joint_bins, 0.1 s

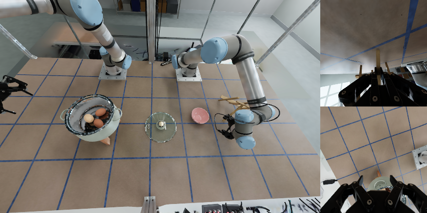R joints 61 -69 59 -75 -91 -279, 602 -550 362, -10 3 -99, -94 33 10, 88. L joints -70 -135 -71 -109 125 36, 522 589 72, -75 32 -57, -47 -88 12, 14. Camera 870 11 807, -50 6 -86, 3 100 6

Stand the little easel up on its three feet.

128 128 128 128 128 128 255 128 128 128 128 128 128 122
